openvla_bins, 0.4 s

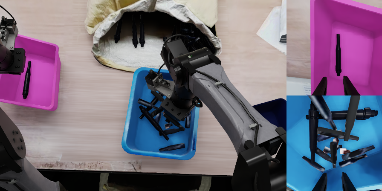R 96 47 761, -4 44 89, 65 -67 36, 26. L -378 -82 785, -14 14 98, 99 3 14, 29. Camera 812, 0 -37 -93

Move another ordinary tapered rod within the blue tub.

127 134 140 126 126 128 74 128 128 128 128 128 128 82
